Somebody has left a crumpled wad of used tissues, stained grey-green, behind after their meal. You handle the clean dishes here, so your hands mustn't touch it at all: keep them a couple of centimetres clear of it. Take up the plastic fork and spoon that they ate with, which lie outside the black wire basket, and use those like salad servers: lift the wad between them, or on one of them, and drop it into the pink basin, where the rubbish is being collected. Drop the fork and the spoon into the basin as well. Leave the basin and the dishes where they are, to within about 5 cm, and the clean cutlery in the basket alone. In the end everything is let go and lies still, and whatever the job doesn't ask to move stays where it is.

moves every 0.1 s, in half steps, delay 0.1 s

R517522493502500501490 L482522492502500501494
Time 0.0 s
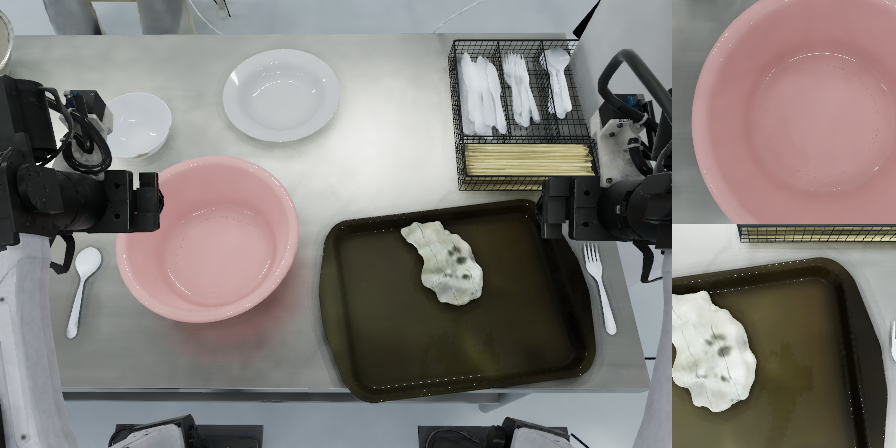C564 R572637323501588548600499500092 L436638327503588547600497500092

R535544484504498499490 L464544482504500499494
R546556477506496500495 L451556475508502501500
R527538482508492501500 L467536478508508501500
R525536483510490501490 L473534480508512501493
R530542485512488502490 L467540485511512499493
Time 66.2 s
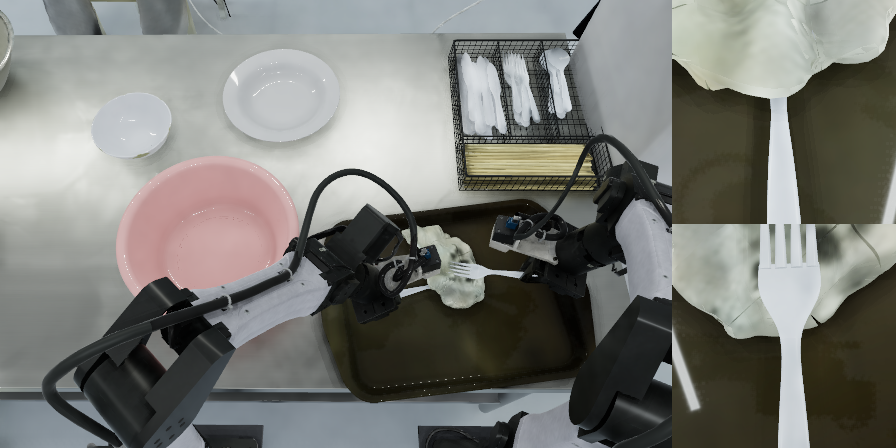C564 R573692323466594508530503595011 L524703318552585509526495404013

R511490510 L509458522509498492490
R511490510 L509458522509498492490
R508492507 L506464519508498494490
R506498502 L504476514506498496490
L502488507
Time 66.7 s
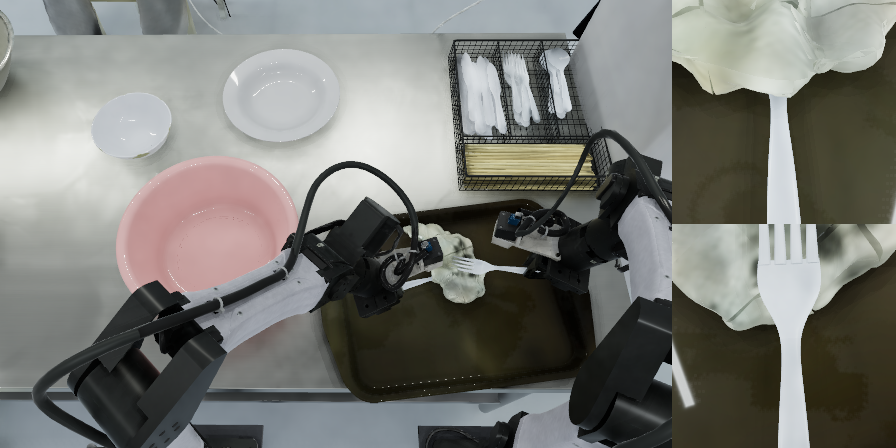C564 R574690324467594509530501595011 L525699320555583512527497404013

L501494504
L501496503
L501496503
L501496503
hold
hold
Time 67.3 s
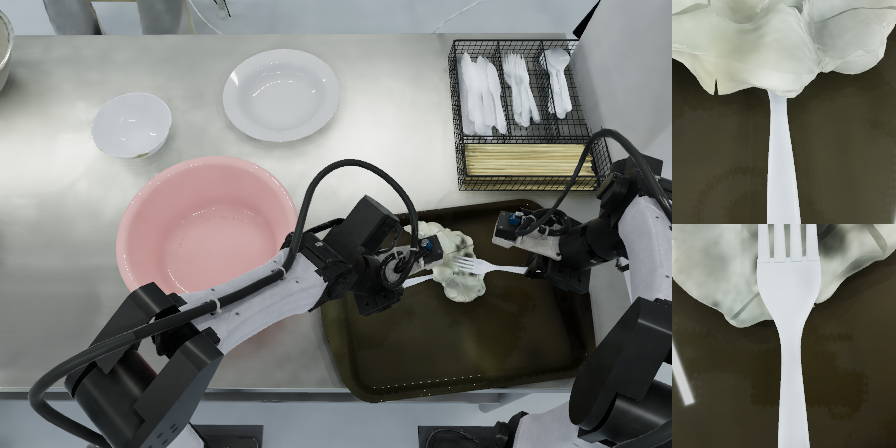C564 R575690324468594509530501595011 L525698321555583513527497404013

hold
hold
hold
hold
hold
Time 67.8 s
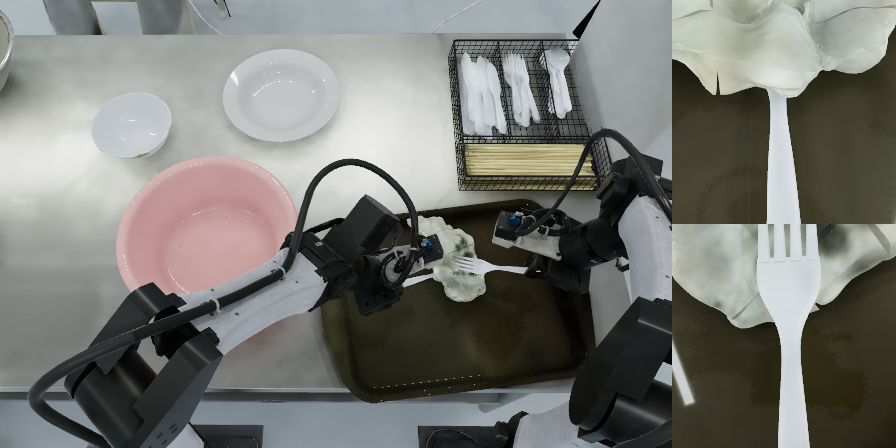C564 R575690324468594509530501595011 L525698321555583513527497404013

hold
R499494504502500501490 L501490503
R499486508504500499490 L503480505503500497490
R497474509505500497490 L499468504504500495490
R494464513507500498490 L493462502504500495490
R488460511505498497490 L488462498501498496490
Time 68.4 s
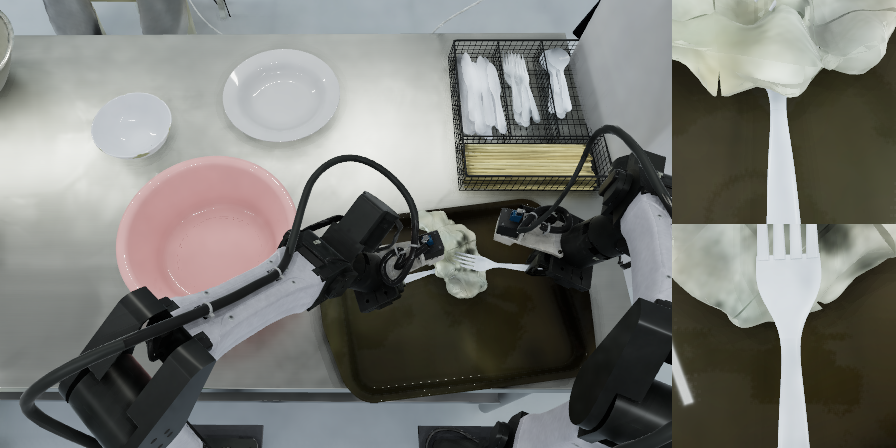C564 R575688325468594509530501595011 L525695321556582515528499404013

R484460511505496497490 L484468492
R480460510505494497490 L484472491499496497490
R480460510506492496490 L484472491499494497490
R478460509508492496490 L482472490499494497490
R476460509508492496490 L480472491499494497490
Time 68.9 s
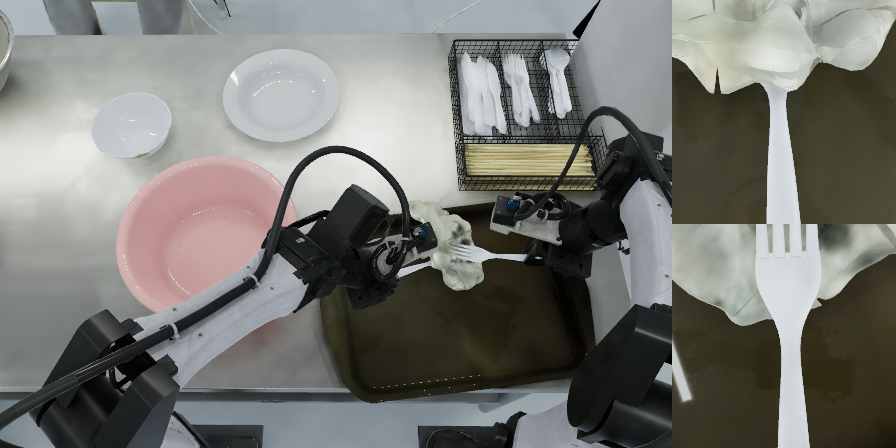C564 R572681326468594508527501596011 L522687321557580518531500405013

R470458507508494496490 L477472492499494497490
R468456508506494496490 L473472493
R464454507506494496490 L470472494499496497490
R462456506505494497490 L468468496499496497490
R458458505505496497490 L466468495499496497490
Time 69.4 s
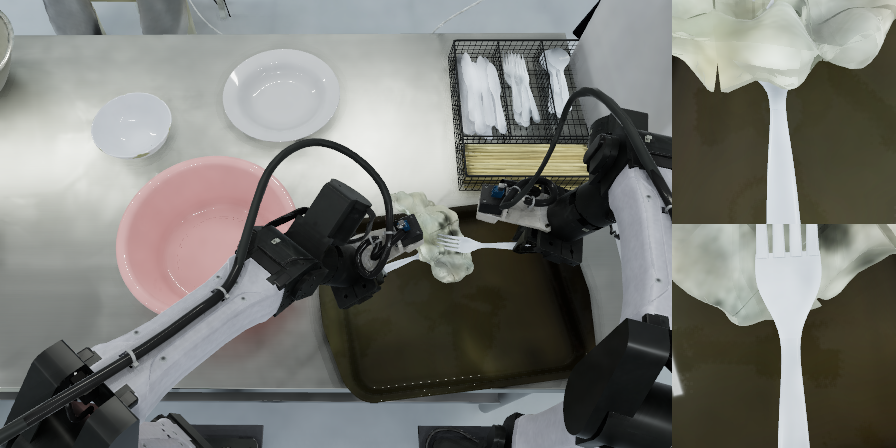C564 R565674328469595508522499598011 L516680320556580522536500407013

R456458504505496497490 L465468497
R454458504 L463466498501500496490
R452458505505498497490 L461466497501500496490
R446460503503498497490 L456466498
R444460502503498499490 L454468497503502497490
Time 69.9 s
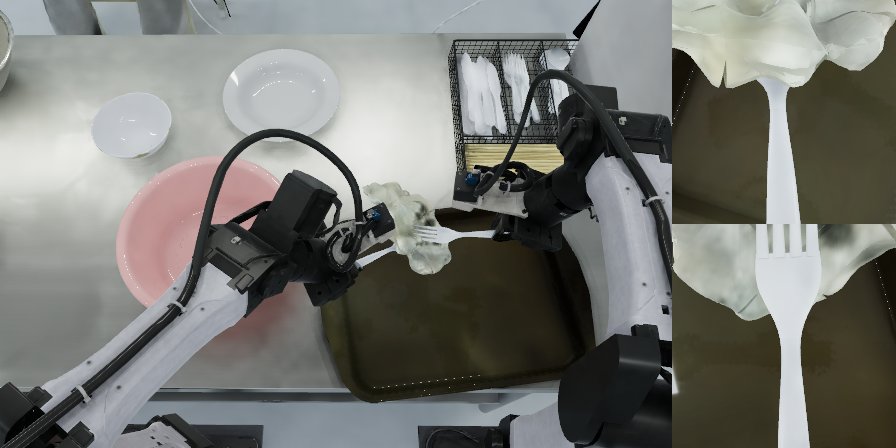C564 R556667330469595507517498598011 L506673320555580525542499409013

R441466501 L451472501
R437472500500500500490 L448478499501506498490
R433480499 L445482501500508500490
R433482499 L447484501500510500490
R434488501496504499490 L448486499501512498490
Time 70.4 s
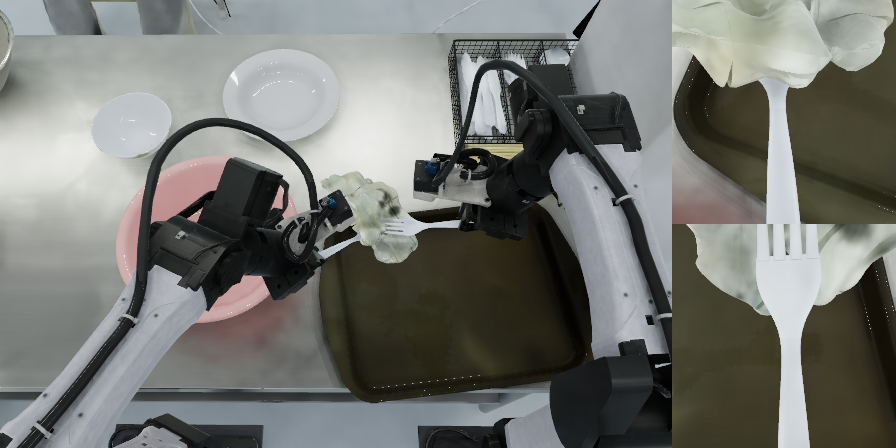C564 R542660330468595508514496599011 L493668321553580527546499411013

R434490501494506498490 L448488499501512498490
R436494502494506498490 L450494498501514498490
R437496500494506498490 L450496498501514498490
R437500500496506501490 L450500498501516496490
R436502502496506501490 L449502500501516496490
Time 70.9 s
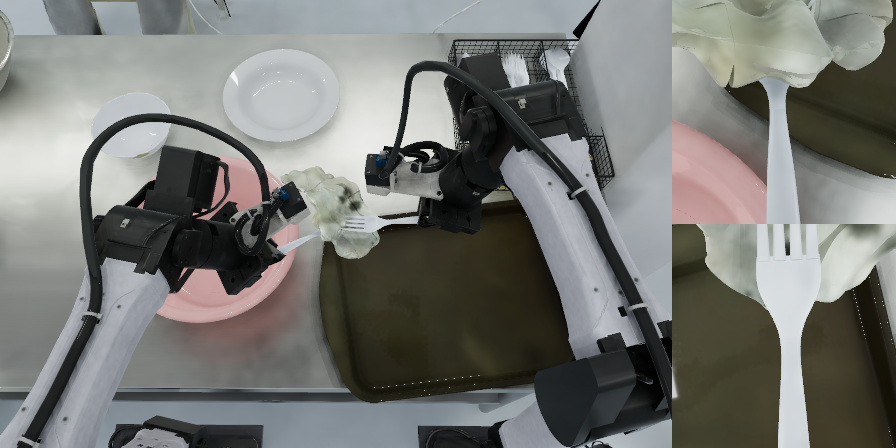C564 R528658330469595505513499599011 L479666321552582526548498412013

R434502503498506499490 L449504502501516496490
R430502508 L450506504499516496490
R427502509 L447510508499516496490
R427504511 L447510508500516494490
R422504512 L442510508500516494490
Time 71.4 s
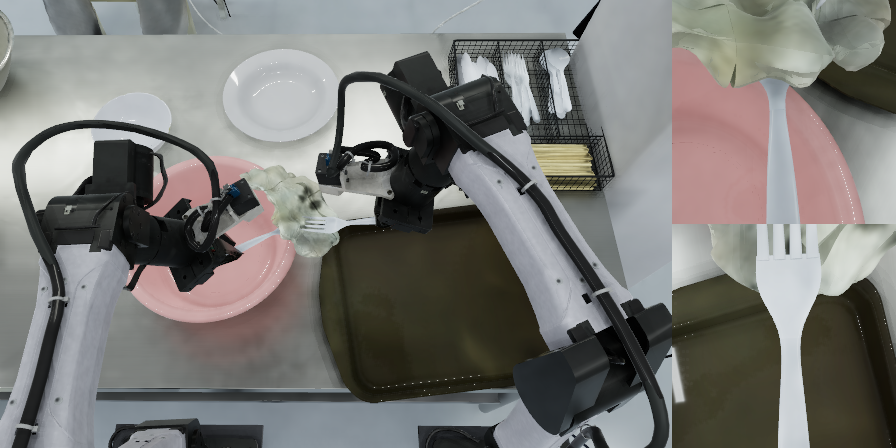C564 R514658330469595504514500599011 L464665322551582525548497412013

R420504513499506502490 L440510509501516492490
R417512510 L436516508501516492490
R416520506498506499490 L435522506501516492490
R442518504 L461520504501516490490
R444526504 L461528502501516490490
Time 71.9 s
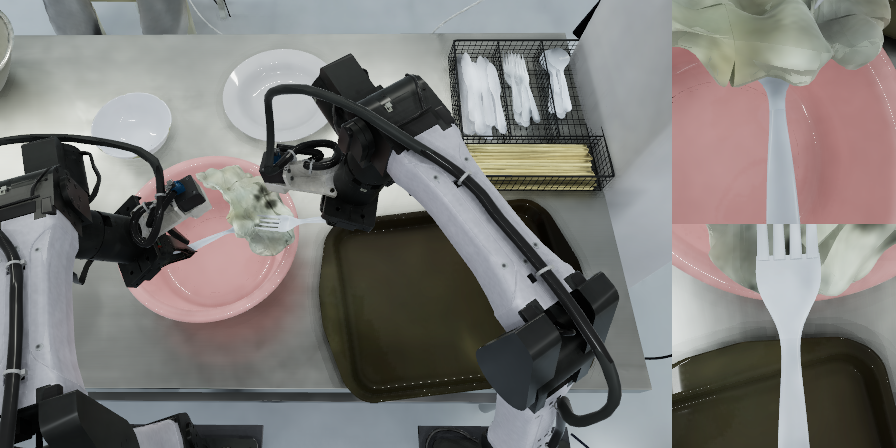C564 R498660332470595503514501599011 L448667323550583523547496412013

R437532504498504499490 L456534500498514487490
R436534502 L456538500498510487490
R437540500 L458540501500512487490
R443536500 L464538501502512488490
R445530501 L466536499502512488490
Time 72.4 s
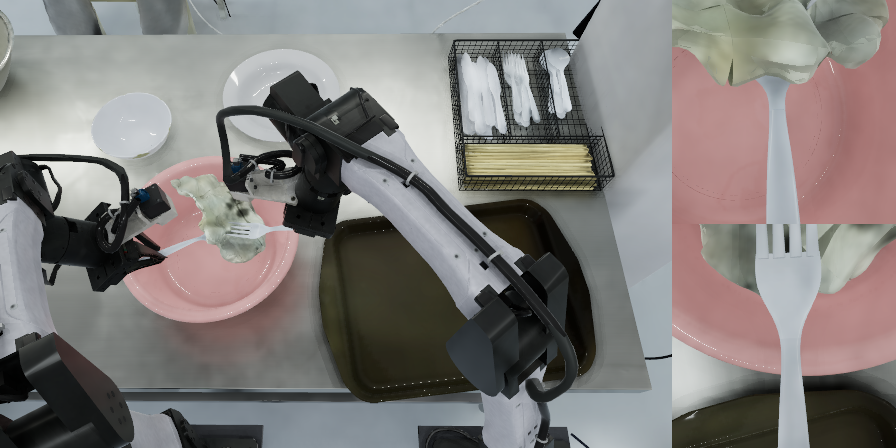C564 R486667332470596502515503599011 L436672323552583521546494411013

R458526501 L477532499502510488490
R463522502 L484526499503510491490
R467518504 L487524500503510491490
R468516502 L489522501501508490490
R472514501 L492522499501508490490
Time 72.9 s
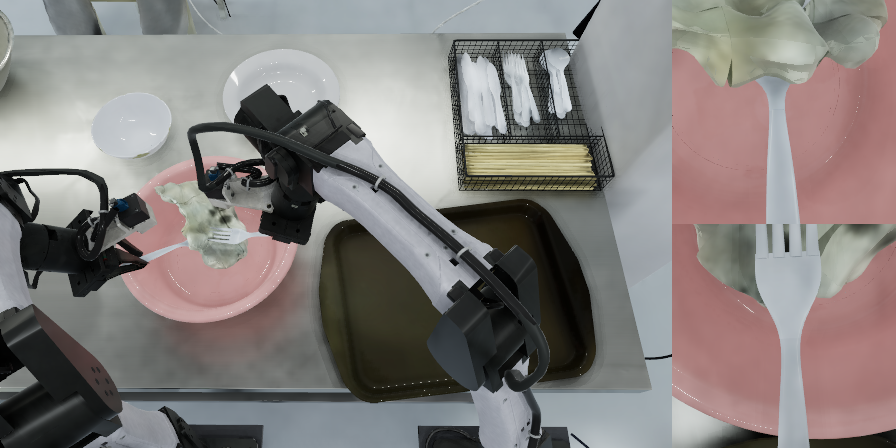C564 R479671331470595502515503599011 L429676323553582521544495410013

R474514502502502501490 L494522500501508492490
R476512503 L496520499501506492490
R476510503504502501490 L494518500503506492490
R476506503505502504490 L493516502504506493490
R480504504 L497516503504506493490
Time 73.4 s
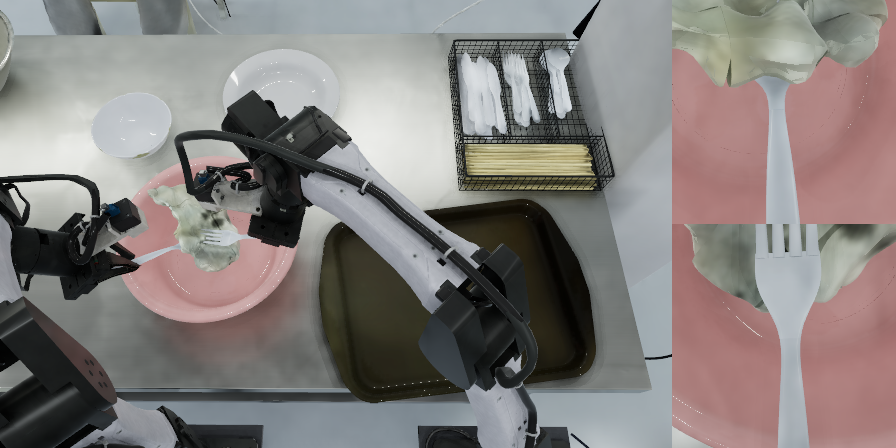C564 R475672331470595503516502599011 L426678322552582522543497410013

R487506500 L503516503503506492490
R492506499 L508516503501506490490
R494506500 L508516503499506489490
R494506500 L508516503499504489490
R494506500 L508514503499504489490
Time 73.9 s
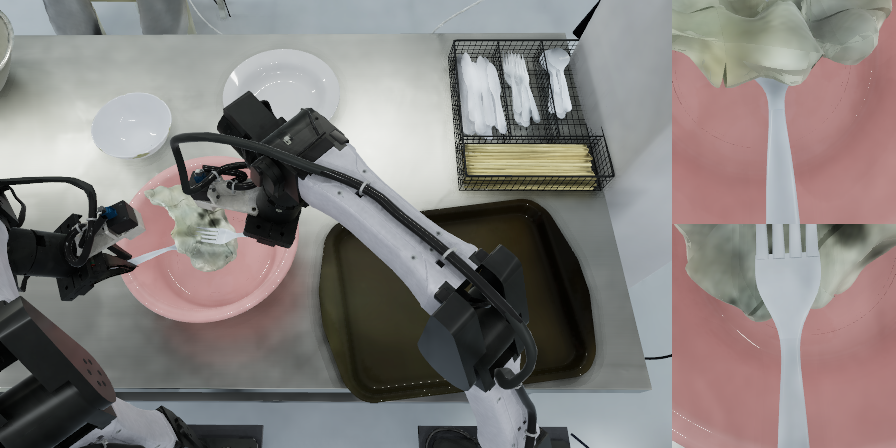C564 R474672332469595504517501599011 L425678322552582522541498409013

R494508498 L508510503501502492490
R497508497 L508506503502502494490
R499508497 L508504501
R499508496 L507504498
R499508496 L507504498
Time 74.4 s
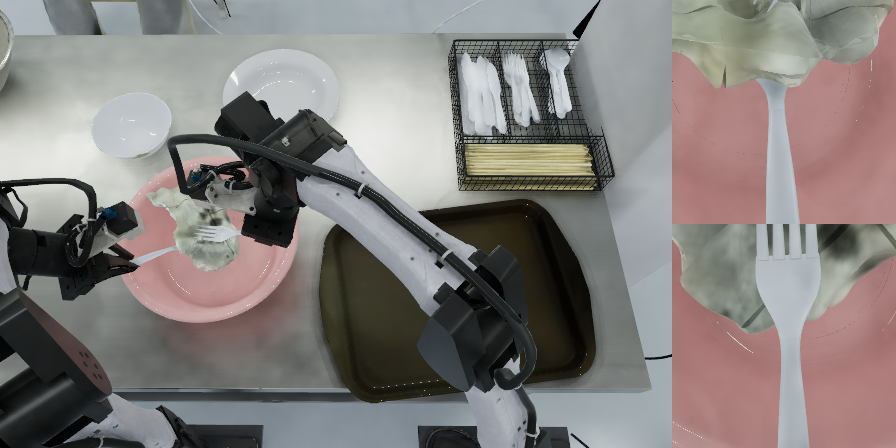C564 R473672332469595506517500598011 L425679323554581522540498408013

R499508496 L505504497
R501506496 L505504497
R501504498 L505504497
R499504497 L503502497
hold
